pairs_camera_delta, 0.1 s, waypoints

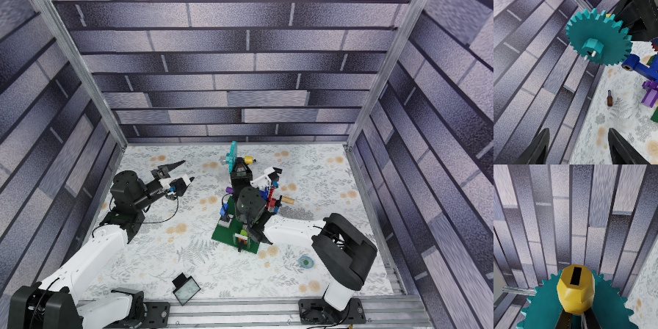R -22 -7 784, -10 -85 52, 2 53 85, 11. L -196 22 764, 69 -49 53, 40 87 29, 60. Camera 903, 0 -63 -78

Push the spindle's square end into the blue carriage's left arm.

R: position x=+6 y=-5 z=-8 rotation rx=-0.1 ry=-3.6 rz=-0.5 grip=-11 | L: position x=+63 y=-17 z=-3 rotation rx=+35.5 ry=-3.3 rz=+22.9 grip=+1
